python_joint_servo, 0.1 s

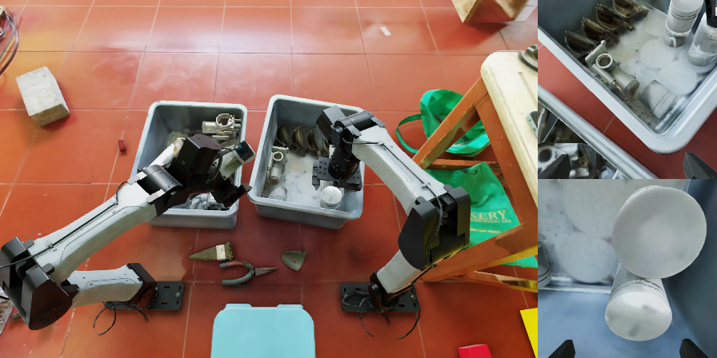R joints 25 96 83 -80 -4 31, 259 -181 146, -6 4 -100, -12 -99 -4, 75. L joints -41 71 58 -32 5 15, 260 62 203, 47 -53 -70, -82 -55 -13, 82. Camera -121 -12 903, 47 0 -88, 1 -100 1
right.servo_j([0.433, 1.669, 1.449, -1.388, -0.061, 0.540])
right.gripper.move(0.075)
left.servo_j([-0.715, 1.237, 1.019, -0.562, 0.092, 0.269])
left.gripper.move(0.082)

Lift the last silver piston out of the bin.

right.servo_j([0.532, 1.605, 1.424, -1.264, -0.077, 0.681])
right.gripper.move(0.071)
left.servo_j([-0.772, 1.123, 0.846, -0.241, -0.024, 0.262])
